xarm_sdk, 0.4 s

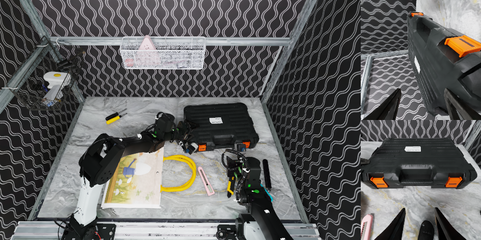R 287 -291 98, 87 8 -48, 9 -100 -1, 45. L 419 -120 118, 39 -84 -37, -15 33 -93, 67. Camera -129 -58 891, 62 1 -78, 1 -100 0
right.set_servo_cartesian([286.8, -291.0, 97.5, -178.6, -61.2, 3.8])
right.set_gripper_position(417)
left.set_servo_cartesian([419.1, -120.4, 118.1, -111.6, 0.0, -155.0])
left.set_gripper_position(620)

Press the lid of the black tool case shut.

right.set_servo_cartesian([286.7, -291.0, 97.3, -178.6, -61.2, 3.9])
right.set_gripper_position(421)
left.set_servo_cartesian([417.8, -120.6, 109.9, -112.9, -0.4, -154.8])
left.set_gripper_position(624)
